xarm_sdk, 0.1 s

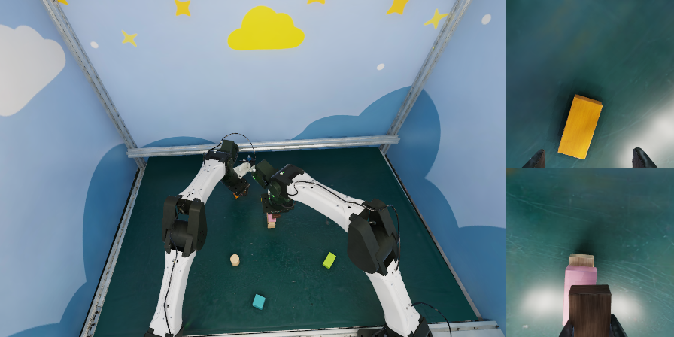R 395 -14 92, 23 2 -97, 8 -100 0, 27. L 525 114 54, 22 -26 -94, -74 -67 2, 62. Camera -45 65 832, 65 -1 -76, -5 -100 -3
right.set_servo_cartesian([394.5, -13.5, 91.6, -179.9, -13.1, 4.8])
right.set_gripper_position(253)
left.set_servo_cartesian([524.9, 113.8, 53.9, 179.0, -19.9, -47.6])
left.set_gripper_position(569)

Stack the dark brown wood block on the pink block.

right.set_servo_cartesian([398.2, -2.2, 95.4, -178.9, -15.3, -0.8])
right.set_gripper_position(0)
left.set_servo_cartesian([531.3, 115.3, 53.9, 179.5, -22.5, -56.7])
left.set_gripper_position(524)
